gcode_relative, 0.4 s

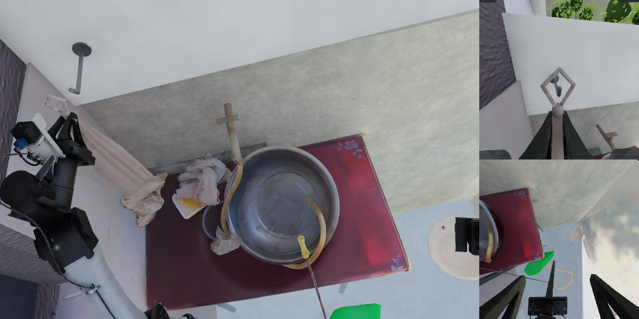R 277 -354 321, 49 -1 -87, 2 -100 3, 92. L 358 460 623, 99 10 11, 10 -100 1, 15. Camera 7 -25 1154, 44 22 -87, 11 -98 -19

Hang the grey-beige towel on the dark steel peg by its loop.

T2 G91 G1 X-0.4 Y0.0 Z0.7 A0.0 B0.1 C0.2 S0.0
